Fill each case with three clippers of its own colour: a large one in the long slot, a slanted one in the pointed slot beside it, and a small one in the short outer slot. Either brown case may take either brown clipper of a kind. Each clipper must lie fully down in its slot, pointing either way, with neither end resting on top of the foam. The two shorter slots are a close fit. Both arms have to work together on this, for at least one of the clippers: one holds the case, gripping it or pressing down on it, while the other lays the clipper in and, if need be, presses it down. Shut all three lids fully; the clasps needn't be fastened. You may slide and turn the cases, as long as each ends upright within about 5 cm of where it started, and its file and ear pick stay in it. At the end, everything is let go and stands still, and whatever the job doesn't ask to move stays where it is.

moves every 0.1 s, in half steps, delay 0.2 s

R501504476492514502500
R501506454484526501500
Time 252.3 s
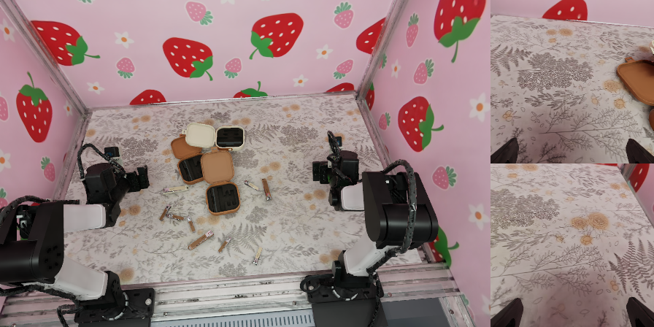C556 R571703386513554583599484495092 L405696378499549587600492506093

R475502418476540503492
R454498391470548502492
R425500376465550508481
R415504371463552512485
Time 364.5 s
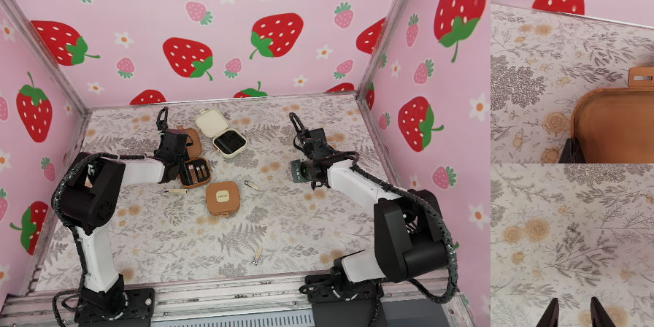C556 R542695373492585552599500516029 L431702404472557577594501534003

L501494512508498500500
L501498510506498500500
L502500508
L502502504
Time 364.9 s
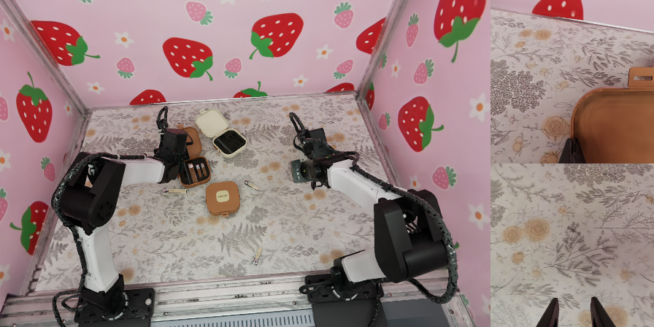C556 R542695373492585552599500516029 L431701405471555579594501533003

hold
L502498502
L502498502
hold
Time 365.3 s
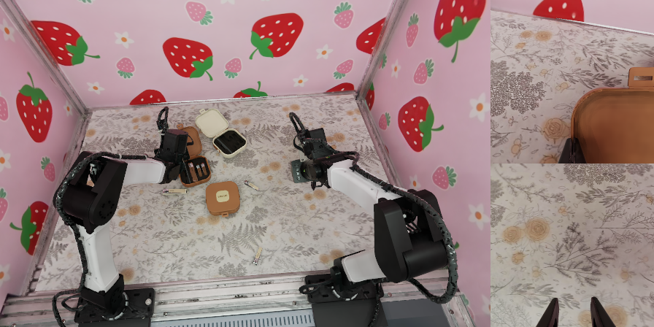C556 R542695373492585552599500516029 L431702405471554579594501534003

hold
L502498502500500500518
L502498502500500500518
L502498500500500500512
L500502496
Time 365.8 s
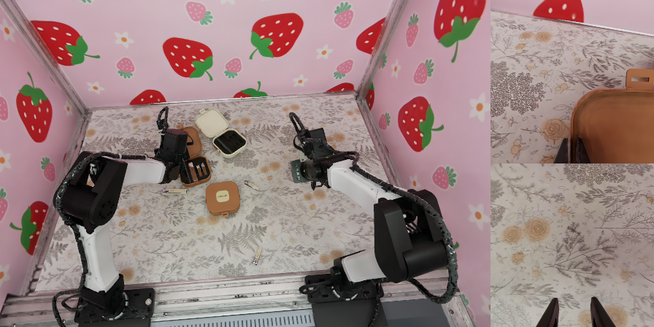C556 R542695373492585552599500516029 L431701405471553579594501534014

L501500490
L503496486
L513480483498510500500
L523462479500520500500
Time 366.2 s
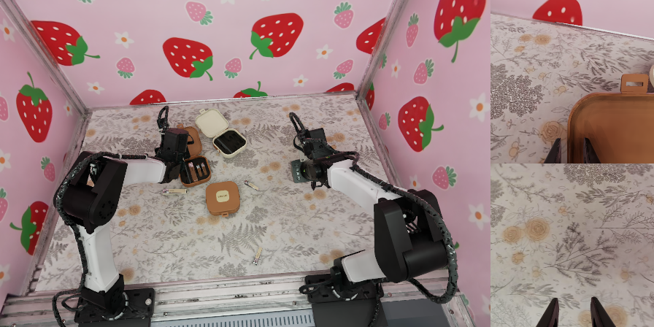C556 R542695373492585552599500516029 L432700406471553580594500534020

L535438482504548500500
L549416491508576500500
L544418496514604499495
L536428498518620497495
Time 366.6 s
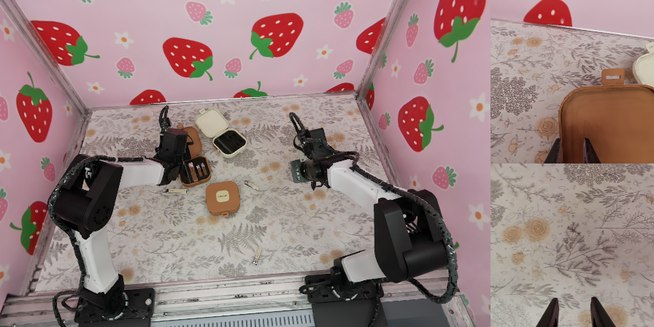C556 R542695373492585552599500516029 L436696404480553583597501523020

L519448491522626497492
L523460483524630495493
L523468475527630491494
L520478473525630487500
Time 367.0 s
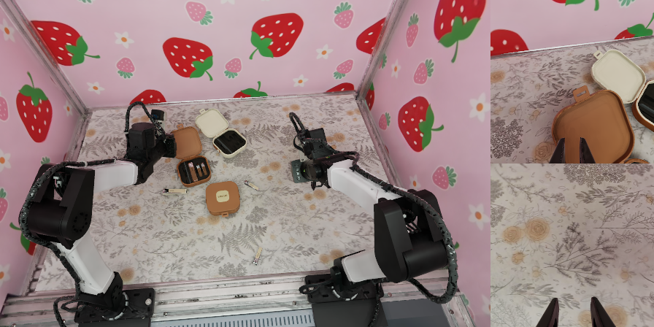C556 R542695373492585552599500516029 L434688406522548585597498476012

L511496475519624485495
L502516466511620483495
L491534487507600482500
L479544513507582482500
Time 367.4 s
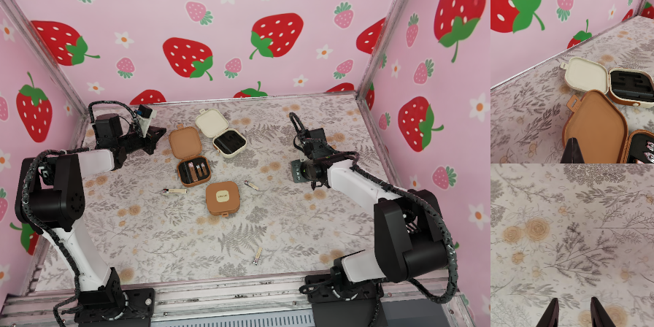C556 R542695373492585552599500516029 L430685409560539570576501435000

L488560499501568482500
L499568474495560480506
L513552447489544479500
L515532441487528479500
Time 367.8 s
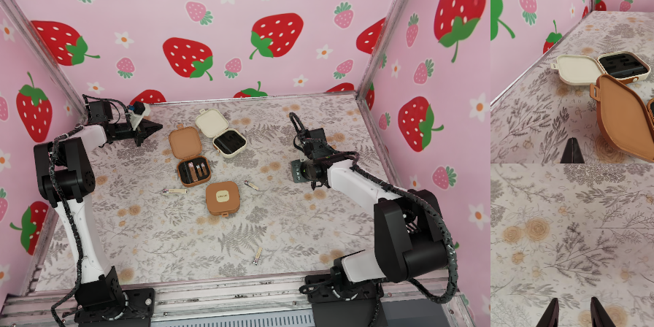C556 R542695373492585552599500516029 L423694420584534541541508409000

L513506445487516481500
L508486464493510482500
L503484474495506484500
L503486480493504484500
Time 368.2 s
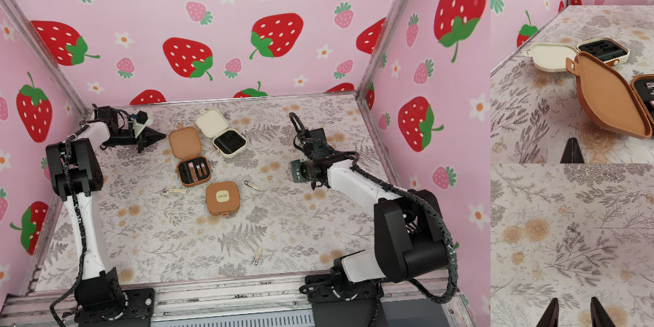C556 R542695373492585552599500516029 L425701416589534529529505404000

L503488482493504484500
L503488482491502483500
L501490486493502484500
L499494488495500488500
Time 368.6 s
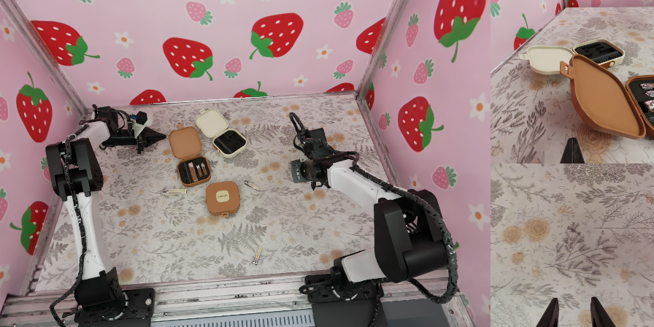C556 R542695373492585552599500516029 L425700414591533527527505404000

L500498492496500492500
L502502494
L502504496
L502504498
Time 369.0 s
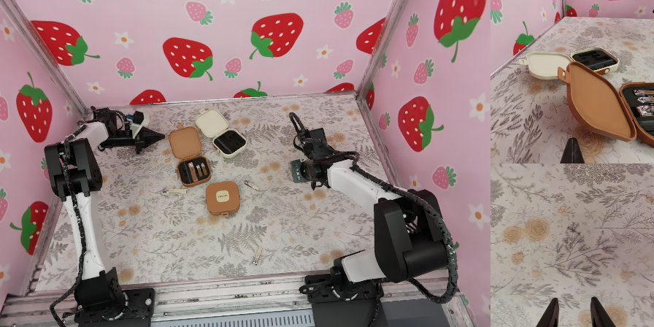C556 R542695373492585552599500516029 L425699413592528526527502404000

hold
hold
hold
hold
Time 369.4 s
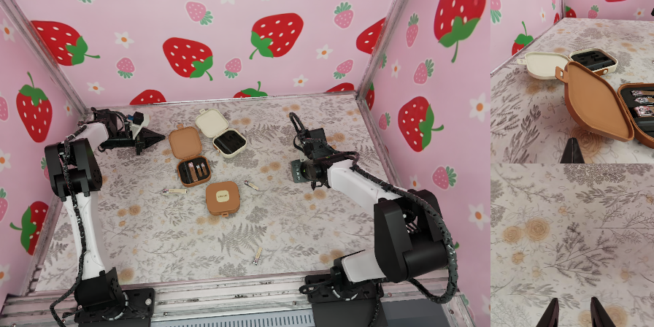C556 R542695373492585552599500516029 L425699413593527526527501404000

hold
L500500504500504504500
L498500508498510506500
L495506510498514508500
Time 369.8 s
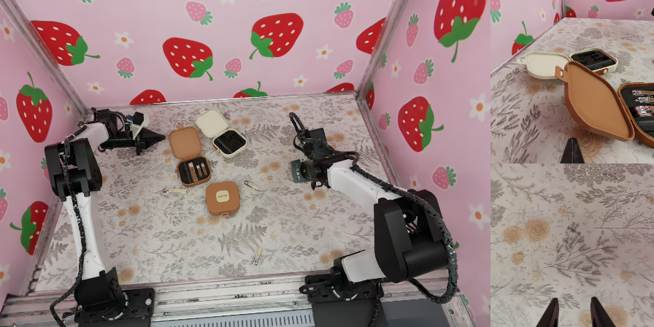C556 R542695373492585552599500516029 L425699413593527526527501404000

L496514502495516510500
L499522484490512507500
L501524478488510505500
L501516476488506505500
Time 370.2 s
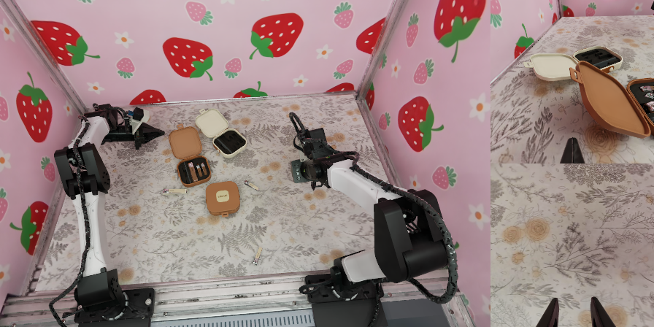C556 R542695373492585552599500516029 L424699418593529522521506402000

L501508484492504506500
L501504486494502504500
L499502490496502504500
L498502492
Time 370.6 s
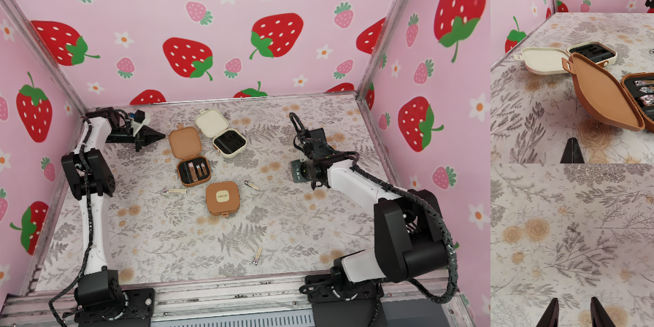C556 R542695373492585552599500516029 L424702416594530519519502402000

L498500494
L500500496
hold
hold
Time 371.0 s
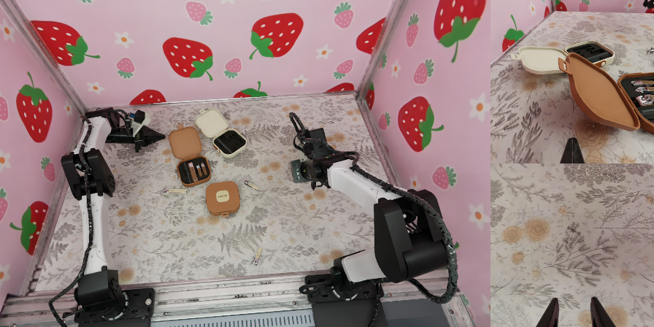C556 R542695373492585552599500516029 L424701415594531518518501402000

hold
hold
hold
hold
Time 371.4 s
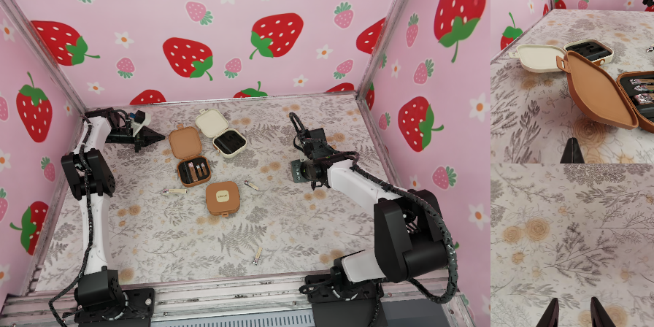C556 R542695373492585552599500516029 L424702414593532517518500402000

hold
L503498510506498500500
L509496521510498503500
L523498519508496502500
L535482522508496500500
L545474515508500500500
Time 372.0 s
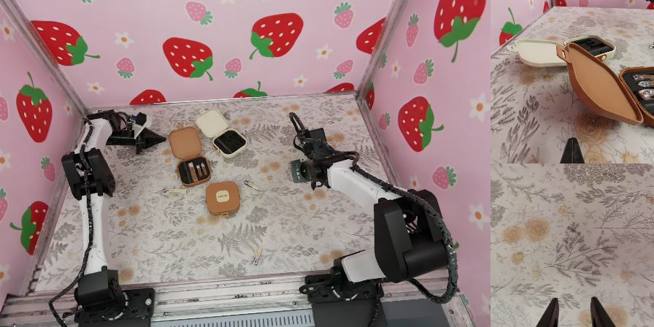C556 R542695373492585552599500516029 L424705415593532518519500402000

L545460519512500501500
L533454512510500501500
L524452503508500500500
L514442497508502498500
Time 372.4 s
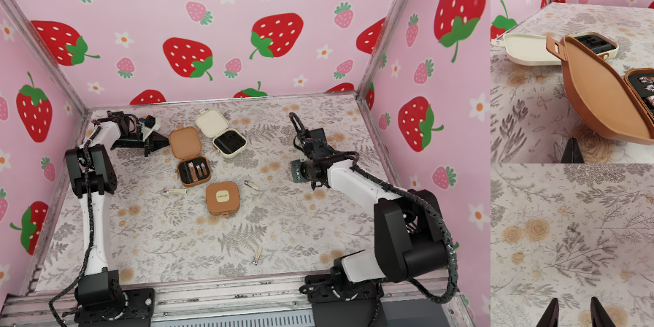C556 R542695373492585552599500516029 L430709415593532516518497402000

L511438489506504494500
L513426483508508494500
L515416479512512493500
L521392479520514493500
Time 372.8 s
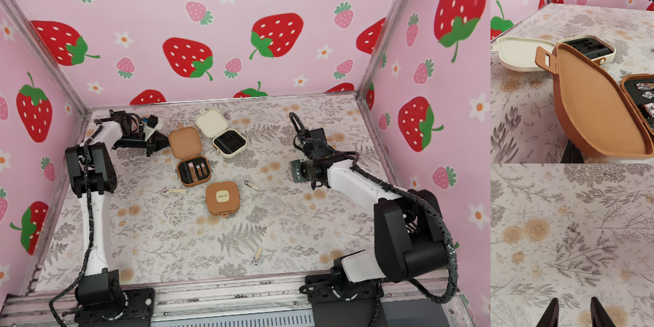C556 R542695373492585552599500516029 L433708413593532515517495402000

L525382477524514495500
L532388458520510499500
L535388446520506503500
L536406434517502513500
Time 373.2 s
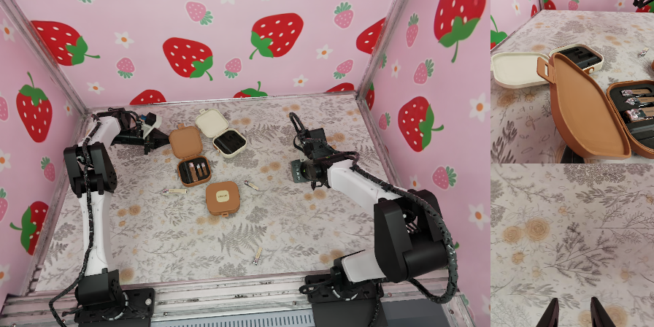C556 R542695373492585552599500516029 L433702411594532512513499401000

L534432438517500521500
L531472440512494529500
L527500441508490535500
L523524447504484540500
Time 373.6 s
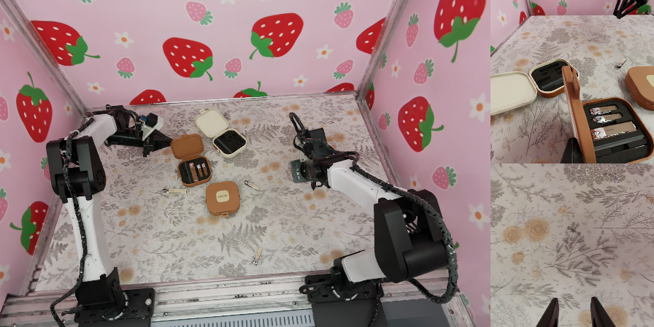C556 R542695373492585552599500516029 L439690398593537510510502400000

L520532459506478542500
L518542461504476542500
L516550463502474540500
L516546469500480532500
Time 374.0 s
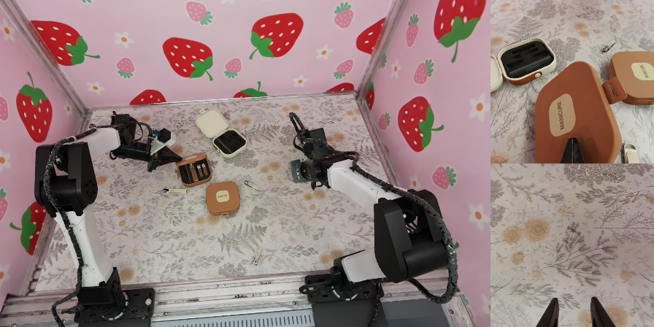C556 R542695373492585552599500516029 L444697384584554511513500401000

L518540471499484524500
L509524490503486516500
L500512500507488512500
L496510504507490510500
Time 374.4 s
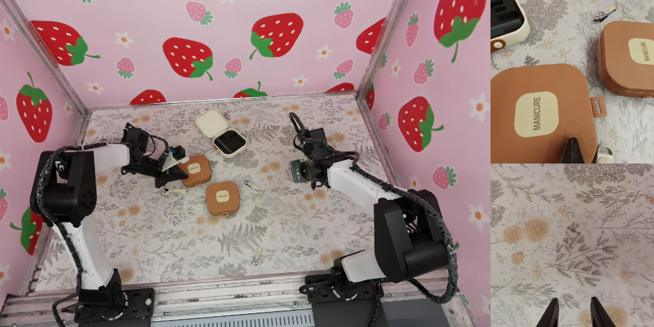C556 R542695373492585552599500516029 L448707375574567512520496402000

L494512502506492508500
L494510502504494508500
L494510502504494508500
L494510502504494508500
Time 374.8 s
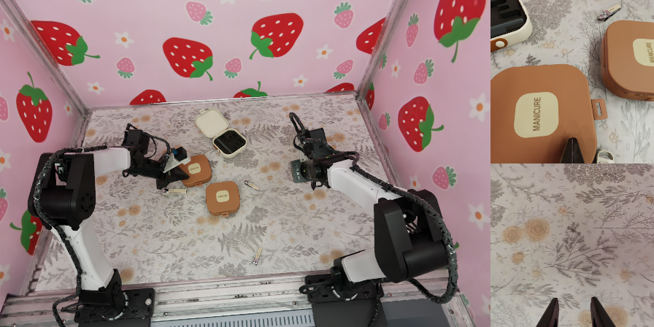C556 R542695373492585552599500516029 L449707375573567515522497403000

L494512500504494508500
L494512500503496510500
L496510500502496508500
L494510500502496508500
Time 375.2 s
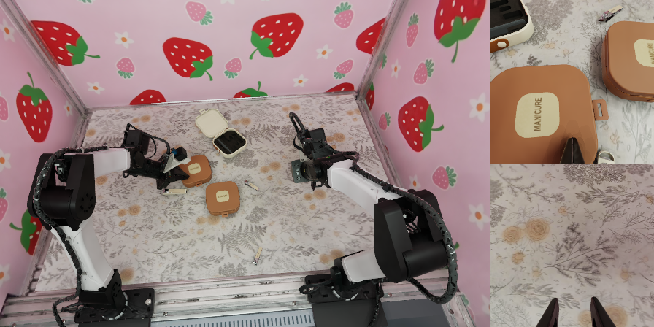C556 R542695373492585552599500516029 L449707375573567516523498403000

L494508498500498506500
L494508498
L494508498
L494508498
